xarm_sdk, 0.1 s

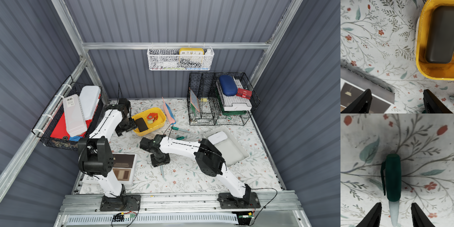R 194 101 25, -4 -2 -100, 24 -97 1, 40. L 358 304 129, 15 8 -99, 51 -86 1, 73. Camera -123 55 895, 63 -1 -78, -2 -100 0
right.set_servo_cartesian([194.5, 100.5, 25.4, 179.2, 2.4, 13.9])
right.set_gripper_position(383)
left.set_servo_cartesian([358.5, 303.7, 129.5, 179.5, -9.6, 30.5])
left.set_gripper_position(695)

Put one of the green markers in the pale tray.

right.set_servo_cartesian([194.6, 102.7, 15.8, 179.8, 2.1, 13.4])
right.set_gripper_position(377)
left.set_gripper_position(687)
